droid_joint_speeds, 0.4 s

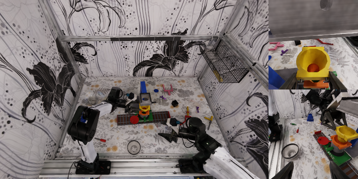R joints 30 34 18 -5 -39 -14, 162 -96 195, 33 90 -28, 94 -34 0, 66. L joints -17 104 58 8 68 35, 332 30 168, -2 -97 -26, -100 2 -1, 54. Camera -129 58 897, 64 0 -77, -1 -100 -1

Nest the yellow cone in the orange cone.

[0.00, 0.00, 0.00, 0.00, 0.00, 0.00, 0.26, -0.01, 0.07, -0.06, 0.14, -0.01, -0.01, 0.85]
